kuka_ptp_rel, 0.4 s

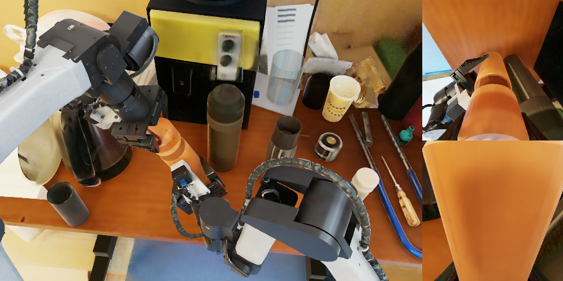R joints 61 128 41 84 40 -19, 319 33 80, 94 34 -5, 34 -86 37, 61. L joints -30 101 103 -76 13 -108, 306 86 222, 10 -33 -94, 96 -21 18, 60. Camera -84 -3 735, 59 -2 -81, -1 -100 1

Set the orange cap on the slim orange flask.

R: PTP_REL {A1 -0.03, A2 -0.04, A3 0.12, A4 -0.19, A5 -0.15, A6 -0.25}
R: GRIP(19.4)
L: GRIP(77.5)
